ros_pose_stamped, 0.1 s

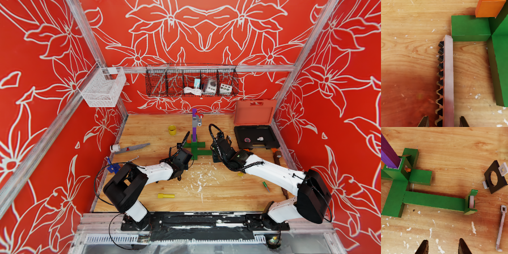R 313 -86 146, 69 10 -72, 14 -99 0, 28. L 319 131 41, 67 1 -74, -1 -100 -3, 31. Camera -138 59 881, 65 1 -76, 0 -100 -1
right_pose: {position: {x: 0.3129, y: -0.0856, z: 0.1461}, orientation: {x: -0.924, y: -0.064, z: -0.376, w: 0.028}}
right_gripper: {position: 0.0283}
left_pose: {position: {x: 0.3189, y: 0.1314, z: 0.0406}, orientation: {x: -0.932, y: 0.011, z: -0.361, w: 0.010}}
left_gripper: {position: 0.0306}

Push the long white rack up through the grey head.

right_pose: {position: {x: 0.3130, y: -0.0855, z: 0.1462}, orientation: {x: -0.924, y: -0.064, z: -0.376, w: 0.028}}
right_gripper: {position: 0.0287}
left_pose: {position: {x: 0.3373, y: 0.1280, z: 0.0362}, orientation: {x: -0.929, y: 0.011, z: -0.370, w: -0.002}}
left_gripper: {position: 0.0315}
